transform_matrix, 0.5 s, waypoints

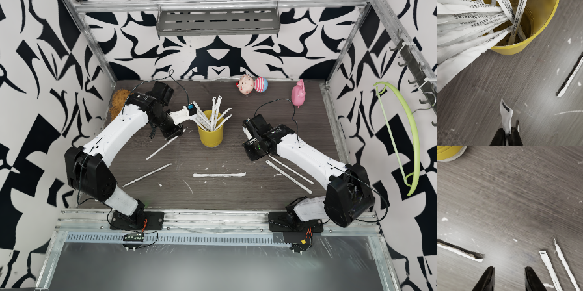R 247 -152 115, 34 12 -93, 43 -90 4, 28. L 295 142 175, 19 -29 -94, -88 -48 -3, 6. Camera -192 -35 917, 50 3 -86, 1 -100 -2
right matrix: 0.837 0.429 0.340 0.247 0.414 -0.903 0.118 -0.152 0.358 0.042 -0.933 0.115; gripper: 0.028
left matrix: 0.442 -0.877 0.186 0.295 -0.830 -0.479 -0.286 0.142 0.340 -0.027 -0.940 0.175; gripper: 0.006

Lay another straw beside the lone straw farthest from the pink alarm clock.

right matrix: 0.751 0.178 0.636 0.265 0.095 -0.982 0.164 -0.098 0.654 -0.062 -0.754 0.148; gripper: 0.029
left matrix: 0.482 -0.876 0.028 0.264 -0.875 -0.483 -0.038 0.221 0.047 -0.006 -0.999 0.079; gripper: 0.004
